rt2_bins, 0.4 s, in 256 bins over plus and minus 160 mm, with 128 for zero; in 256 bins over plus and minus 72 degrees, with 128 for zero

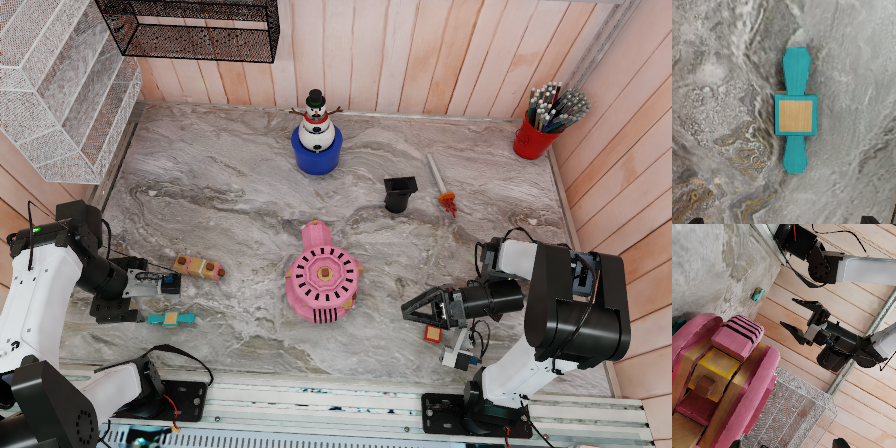R 153 -165 130, -15 97 -18, -48 9 87, 39. L 158 331 102, 3 -15 -99, -100 -9 -2, 67. Camera -91 -30 853, 50 1 -86, 4 -100 2

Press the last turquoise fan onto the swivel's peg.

0 128 128 128 128 128 128 147 128 125 111 127 128 128 71
